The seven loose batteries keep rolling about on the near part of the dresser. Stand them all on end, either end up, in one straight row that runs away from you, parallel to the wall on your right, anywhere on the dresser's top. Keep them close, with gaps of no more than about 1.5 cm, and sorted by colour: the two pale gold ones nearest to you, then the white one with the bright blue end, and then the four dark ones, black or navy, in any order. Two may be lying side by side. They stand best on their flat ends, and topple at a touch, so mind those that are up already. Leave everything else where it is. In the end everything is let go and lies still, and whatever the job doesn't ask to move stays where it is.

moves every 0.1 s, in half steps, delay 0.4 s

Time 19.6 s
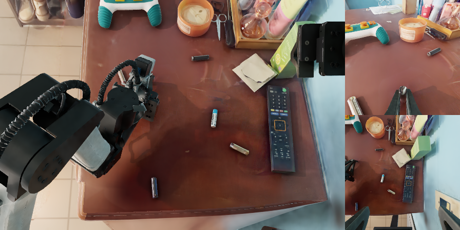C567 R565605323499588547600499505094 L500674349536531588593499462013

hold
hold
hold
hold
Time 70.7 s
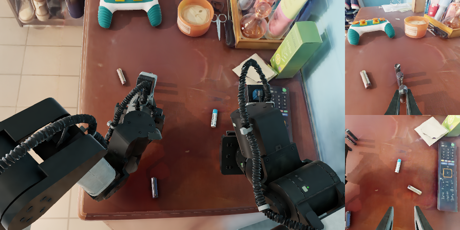C567 R541650306498581558600499504029 L500671338523533592597500476010

L501496502
hold
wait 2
L502508506
L501514510
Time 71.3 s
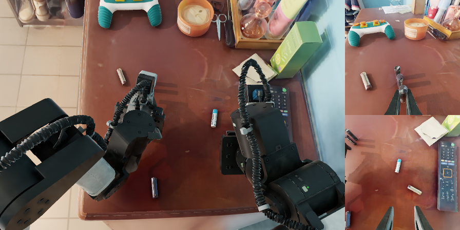C567 R541650306498581558600499504029 L500670338523532592597500476010

L501520510
L500530506
L497538505
L492544502496500506491
L492542502
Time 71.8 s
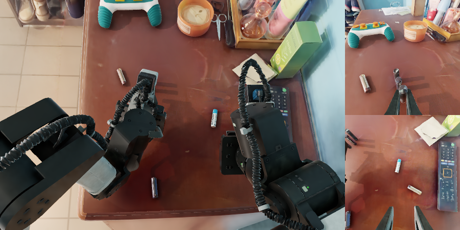C567 R541650306498581558600499504029 L501669339523531592597499476010

L494536502
L496530501
L496526501
L496524499
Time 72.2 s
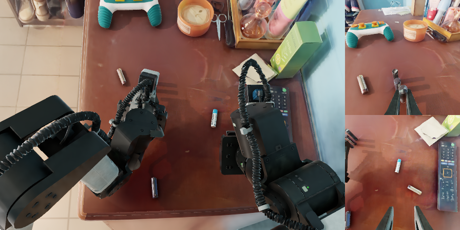C567 R541650306498581558600499504029 L501671340523531592597499476010

L496526499
L493528498
L495524497
L496514499
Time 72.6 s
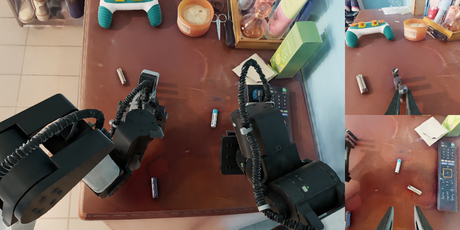C567 R541650306498581558600499504029 L501671340523530592597499476010

L499504498
L499504498
L497504499
L497504499
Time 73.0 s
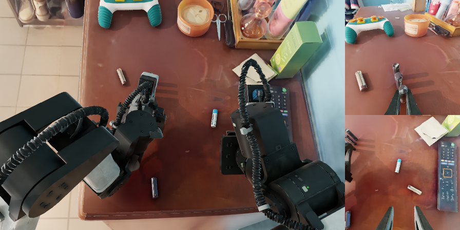C567 R541650306498581558600499504029 L501674340523532592597500476010

L497504499
L499504498
L499504498
L497504499
L497504499
L499504498
L499504498498500501531
L499504498500500500531
L497504499498500501522
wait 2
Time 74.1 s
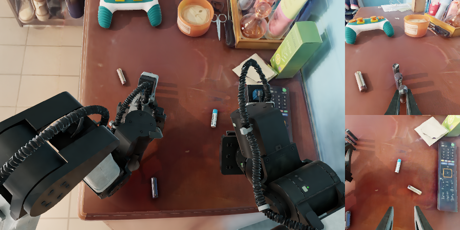C567 R541650306498581558600499504029 L501674340523532592597500476013

hold
hold
hold
hold
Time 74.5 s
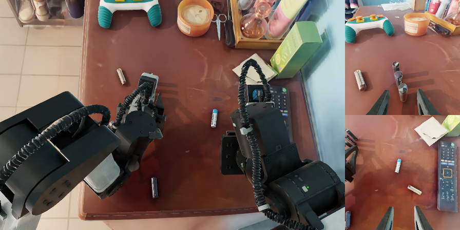C567 R541650305498581558600499504029 L501675340523533592597501476039

hold
R500508500 L496488489
R502516499 L495478477
R502514499 L490458463
R501508502 L492438456
R487502500492500501500 L481434462497502499500
R475506495484498501500 L463440470492502501500
R459508490475498500500 L438458478482502504500
R448508483466498500500 L423474483477504507500
R447508479466500500500 L423490483474508510500
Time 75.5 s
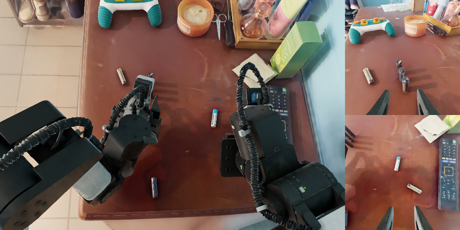C567 R542652305499582557600499504029 L499669335524533591597501474039

R443512472464502499500 L426502478470512512500
R434520464462502500500 L429508474469516514500
R432520463462504500500 L433510473469518514500
R428522460460504498500 L439512473469520514495
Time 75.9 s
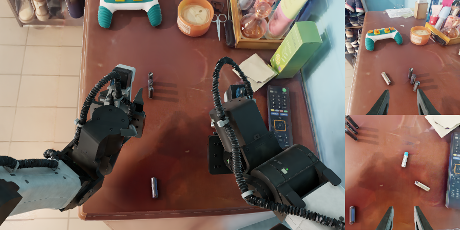C567 R536654304498588548600499507029 L489657333524535591597498476039

R428526460459506496500 L446510475469522514495
R432524459459504496500 L457500482472522511500
R440526458459504496500 L467484489478522509500
R449524460459504496500 L478480490481522506500
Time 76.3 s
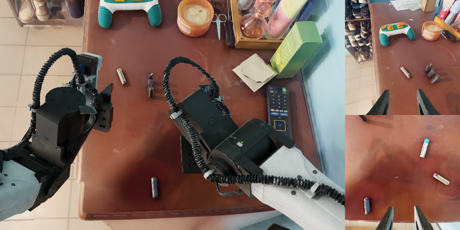C567 R524658301498594533600499509029 L474654333523545586597498475038

R456524462460504494500 L484484490483520505500
R470518465467502494500 L493486492489516504500
R478516465468502493500 L498484494492514502495
R485514467468500493500 L501482496496512501495
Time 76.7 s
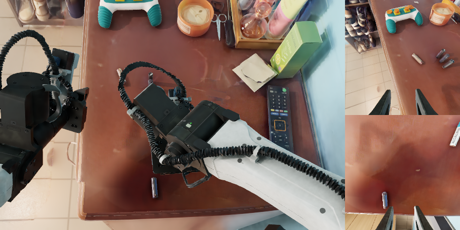C567 R512662298498599517600500509029 L463655331524558578596499471035

R488514468470500493500 L499476503499510503500
R490514470472498492500 L499474504501510502500
R494512468474498491500 L502472506503508501500
R497514470474498490500 L504474507503508501500
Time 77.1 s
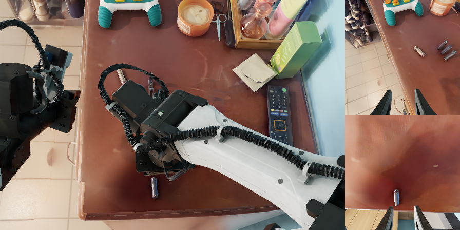C567 R506665296498600505600501509029 L460655329526565571594498467031

R499516471472498490500 L506476506504506501500
R504516472472498490500 L507474508504506499500
R509510474476498491500 L505476509506504498500
R509504476480498492500 L505474509506504498500
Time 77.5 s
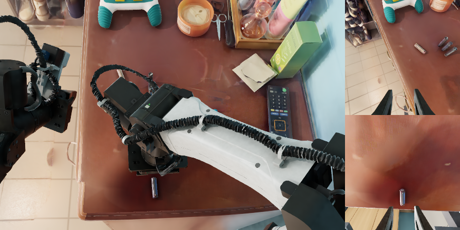C567 R503668295498600498600502509029 L459655329527567569594498465030

R512500477485496492500 L505478509506504500500
R512500479485496492500 L504484505
R512502479485496492500 L503492501
R512502479485498492500
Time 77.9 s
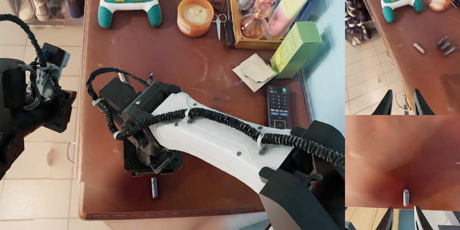C567 R501670294499600491600502509029 L459655329528567569593498464030

R513502481487498492500
R512500486491498492500
R510498491494500496500
R504498494
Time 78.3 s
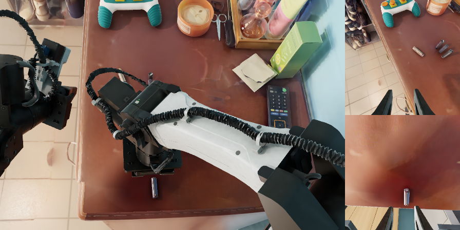C567 R501670293499599490600502509029 L459652330529566570593499462030

hold
hold
hold
hold
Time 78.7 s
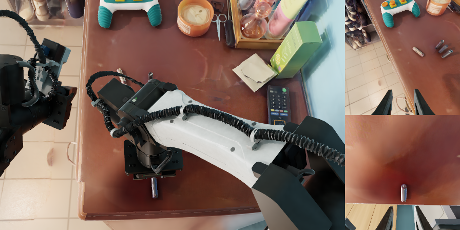C567 R502670291502599485599499510029 L459652329529565570593499462030

R498518501496500499500
R497532499489502499500
R497532499489502499500
R494530502490500501500
R491526505493500504500
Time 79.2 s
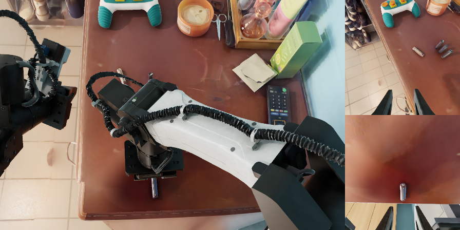C567 R503670291503599484599499510029 L459652329529565570593499462030

R489526506493500504500
R490520507498500507500
R488516508498500507500
R488518508498498507500
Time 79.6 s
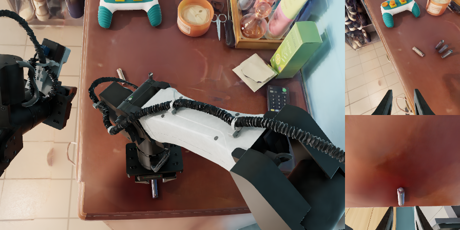C567 R504674289506597477599496509029 L459652329529565570593499462030

R490520507
R490522509497500505500
R490520509
R490516509
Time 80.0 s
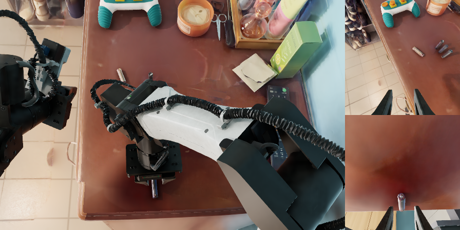C567 R504677289506596473599496509029 L459652329529565570593499462030

R490512509502500506500
R492508507
R494508506
R494506506
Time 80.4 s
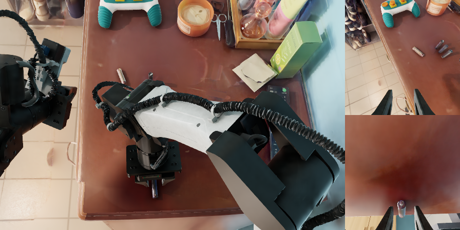C567 R503680289506595471599496509029 L459652329529565570593499462030

R494506506
R496506506
R497506503
R500504500
